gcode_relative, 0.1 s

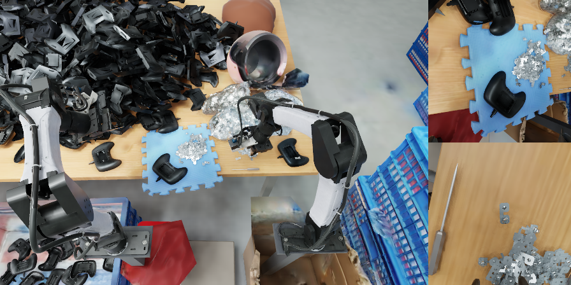R 317 -141 52, 1 22 -97, 95 31 8, 24. L 285 319 239, 40 -46 -79, 0 -86 50, 84. Camera -192 21 886, 55 -2 -84, -2 -100 1

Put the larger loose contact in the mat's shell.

T1 G91 G1 X-0.3 Y3.2 Z-0.5 A0.0 B0.1 C0.2 S24.5
T2 G91 G1 X0.0 Y0.0 Z0.0 A0.0 B0.0 C0.0 S84.0
